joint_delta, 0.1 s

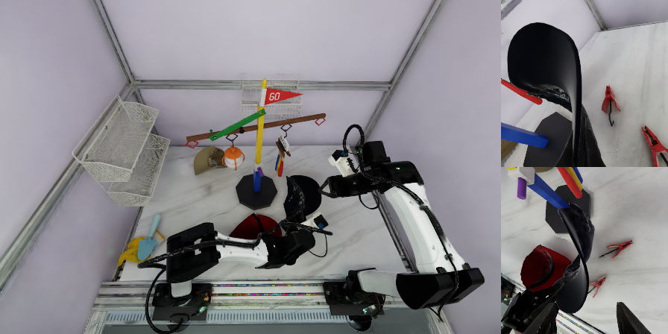R joints 7 74 86 -76 -23 -1, 268 -204 278, 35 43 -83, 29 -90 -34, 57. L joints -76 103 59 20 -48 19, 225 -125 172, 85 -44 -28, -51 -63 -58, 7. Camera -130 74 885, 64 -2 -77, -1 -100 1

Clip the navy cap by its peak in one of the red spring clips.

R495497501491490516501 L499501499496501502493
